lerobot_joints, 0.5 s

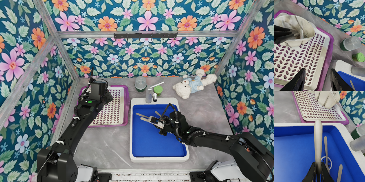R joints 39 81 32 20 -14 -33, 278 -28 109, 49 71 -50, 87 -34 37, 9. L joints -12 79 67 -30 -9 -35, 396 251 222, 74 1 -67, 31 -89 33, 45. Camera -109 70 892, 63 0 -78, -1 -100 -1
{"right_j1.pos": 39.1, "right_j2.pos": 81.3, "right_j3.pos": 32.0, "right_j4.pos": 19.5, "right_j5.pos": -14.0, "right_j6.pos": -33.2, "right_grip.pos": 10, "left_j1.pos": -11.5, "left_j2.pos": 78.8, "left_j3.pos": 66.7, "left_j4.pos": -30.3, "left_j5.pos": -9.4, "left_j6.pos": -35.4, "left_grip.pos": 48}

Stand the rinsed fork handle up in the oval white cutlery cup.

{"right_j1.pos": 34.4, "right_j2.pos": 90.0, "right_j3.pos": 33.0, "right_j4.pos": 43.0, "right_j5.pos": -28.9, "right_j6.pos": -44.6, "right_grip.pos": 0, "left_j1.pos": -19.5, "left_j2.pos": 60.2, "left_j3.pos": 44.4, "left_j4.pos": -10.6, "left_j5.pos": -4.5, "left_j6.pos": -31.2, "left_grip.pos": 49}
